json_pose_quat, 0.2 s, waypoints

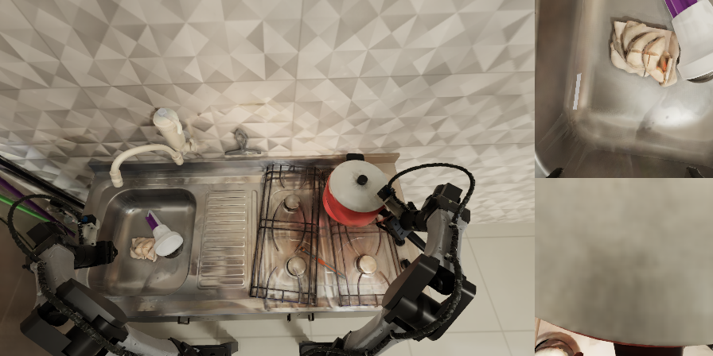R 367 -377 267, 36 34 -87, 63 -77 -4, 46. L 291 492 238, 25 5 -97, 17 -99 -1, 65. Camera 73 -30 1094, 48 1 -88, -2 -100 -3
{"right": {"position": [0.367, -0.377, 0.267], "rotation": [0.103, -0.913, -0.320, -0.231], "gripper": 0.046}, "left": {"position": [0.291, 0.492, 0.238], "rotation": [0.017, -0.988, -0.084, -0.129], "gripper": 0.065}}

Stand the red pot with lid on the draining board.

{"right": {"position": [0.377, -0.385, 0.264], "rotation": [0.091, -0.911, -0.324, -0.237]}, "left": {"gripper": 0.066}}
